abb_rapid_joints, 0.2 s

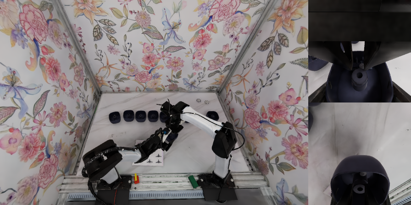R joints 43 111 98 -77 -1 93, 266 -51 136, 0 2 -100, -78 -63 -1, 19. L joints -56 89 27 40 -6 -2, 242 -26 118, 61 -71 -36, -76 -65 -1, 83. Camera -126 75 910, 64 -1 -77, -2 -100 0
T_ROB_R: MoveAbsJ [42.8,111.0,98.3,-76.8,-0.8,93.4], vmax, fine, tool0;
T_ROB_R: g_MoveTo 19.2;
T_ROB_L: MoveAbsJ [-56.2,88.9,27.1,40.1,-6.1,-2.4], vmax, fine, tool0;
T_ROB_L: g_MoveTo 83.1;

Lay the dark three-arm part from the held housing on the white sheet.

T_ROB_R: MoveAbsJ [40.8,109.0,98.9,-79.0,-2.8,96.1], vmax, fine, tool0;
T_ROB_R: g_MoveTo 19.0;
T_ROB_L: g_MoveTo 72.0;
